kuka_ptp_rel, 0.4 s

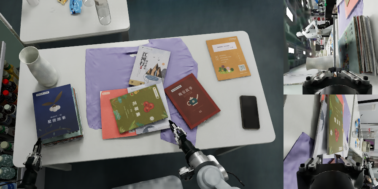R joints -91 47 15 128 -63 -21 -18, 409 -180 54, 86 23 -45, 44 13 89, 30. L joints 107 -45 -49 -109 49 -12 -14, 437 365 118, 96 -26 -13, -13 3 -99, 6. Camera 185 -4 1133, 33 -7 -94, -20 -98 0

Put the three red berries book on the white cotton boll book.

R: PTP_REL {A1 -0.16, A2 -0.03, A3 0.08, A4 -0.02, A5 0.02, A6 0.04, A7 0.05}
R: GRIP(30.5)
L: PTP_REL {A1 0.09, A2 0.02, A3 -0.05, A4 -0.07, A5 -0.04, A6 0.06, A7 0.01}
L: GRIP(0.0)
